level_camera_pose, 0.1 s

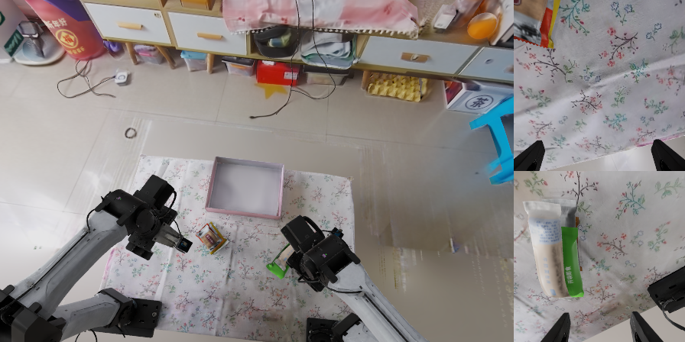R 141 782 69, 0 100 0, 73 0 -69, 54. L -262 803 161, -2 100 -2, -43 -3 -90, 93. Camera 920, 1 91 41, 100 -2 0
R535695267500600500573500431054 L434701290498600498457497410093

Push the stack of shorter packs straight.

L444701292499600500449499414095
